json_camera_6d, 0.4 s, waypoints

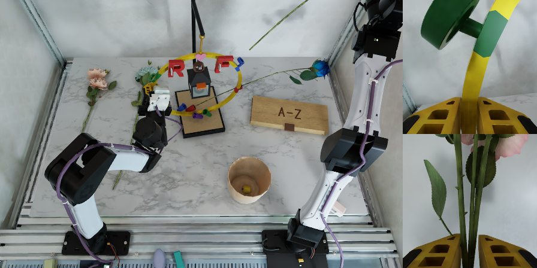R 403 -435 683, -6 -99 12, 67 5 74, 12. L -153 -148 903, -14 -94 31, 95 -4 32, 10. Camera 950, 1 -50 -87
{"right": {"position": [0.403, -0.435, 0.683], "rotation": [0.739, -0.127, -0.662, 0.671, 0.050, 0.739], "gripper": 0.012}, "left": {"position": [-0.153, -0.148, 0.903], "rotation": [0.292, -0.339, -0.894, 0.946, -0.036, 0.323], "gripper": 0.010}}

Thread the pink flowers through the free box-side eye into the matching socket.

{"right": {"position": [0.397, -0.436, 0.729], "rotation": [0.758, -0.187, -0.625, 0.648, 0.109, 0.754], "gripper": 0.000}, "left": {"position": [-0.153, -0.148, 0.903], "rotation": [0.293, -0.339, -0.894, 0.946, -0.036, 0.323], "gripper": 0.000}}
